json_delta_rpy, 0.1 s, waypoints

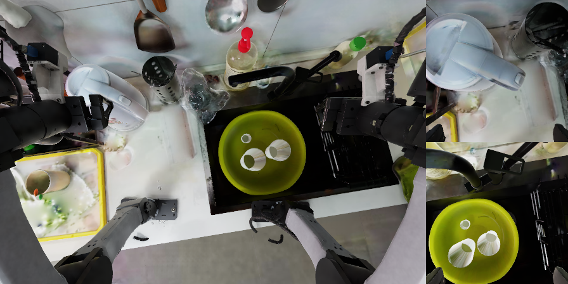R 278 -277 465, 44 -1 -90, 1 -100 1, 93. L 278 277 478, 49 0 -87, 2 -100 1, 93. Camera 150 -4 873, 13 2 -99, 1 -100 -2

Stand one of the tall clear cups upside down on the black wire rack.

{"left": {"position": {"x": -3.5, "y": -13.1, "z": -7.7}, "grip": 0.57}}
